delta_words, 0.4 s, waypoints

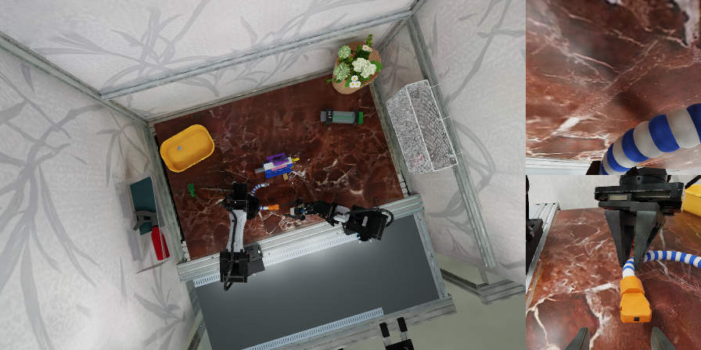R 100 1297 -98, -96 25 -7, -8 -1 100, 43. L -24 1325 -87, 45 89 -6, 38 -13 91, 15. Camera 1378, 0 100 5, 100 0 0

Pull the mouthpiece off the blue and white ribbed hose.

R left 4 up 7 away 8 tipnear 1 cw 4 tipleft 2 open 1 L left 5 up 7 tipnear 2 cw 4 tipright 1 close 15
